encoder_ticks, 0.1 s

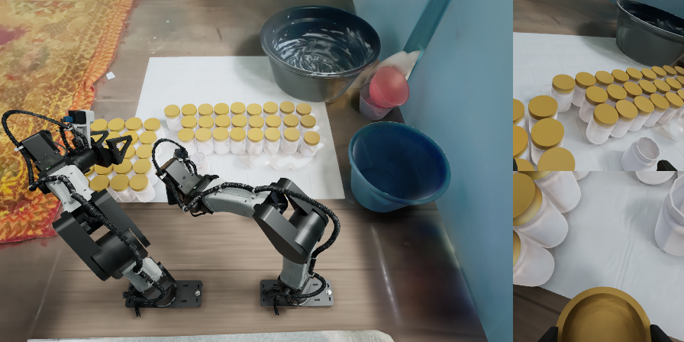R joints 55 96 60 -14 15 35, 282 153 109, 57 37 -73, 33 -92 -21, 54. L joints 45 85 61 -16 69 24, 358 314 247, 85 -47 -24, -41 -88 24, 87. Camera -182 -46 891, 55 -3 -83, -1 -100 3
2679,3136,2735,1887,2221,2444,54,2557,3014,2741,1861,2829,2323,87

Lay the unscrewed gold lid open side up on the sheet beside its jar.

2673,3186,2579,2205,2348,2318,13,2560,3013,2737,1848,2816,2335,88
